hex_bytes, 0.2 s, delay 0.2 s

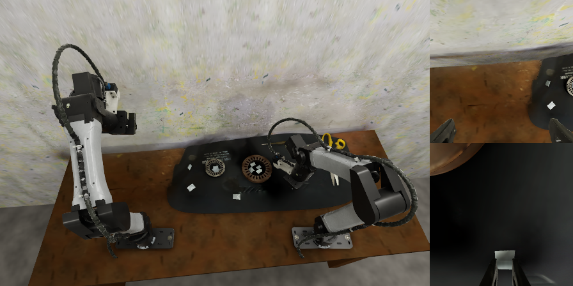R 292 913 400, -1 100 1, 75 0 66, 17. L -309 619 470, -2 88 47, 100 1 1, 93. Camera 929, -1 84 55, 100 2 0

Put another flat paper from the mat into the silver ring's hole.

81D7DD6EA8017F681AD40800800800800800800000
